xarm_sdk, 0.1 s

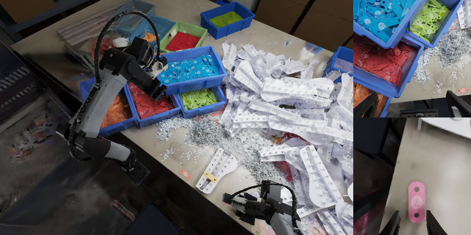R 169 -180 18, -14 38 -91, 95 32 -1, 38. L 276 347 294, 45 -2 -89, -2 -100 1, 93. Camera -8 -3 823, 39 32 -87, 64 -77 0
right.set_servo_cartesian([169.4, -180.1, 18.2, -179.2, -23.8, 108.3])
right.set_gripper_position(345)
left.set_servo_cartesian([276.3, 346.9, 293.6, 179.2, -26.8, -1.0])
left.set_gripper_position(850)

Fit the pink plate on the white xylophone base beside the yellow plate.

right.set_servo_cartesian([172.2, -178.1, -0.2, -179.4, -23.7, 108.3])
left.set_servo_cartesian([276.3, 346.8, 293.7, 179.1, -26.8, -1.0])
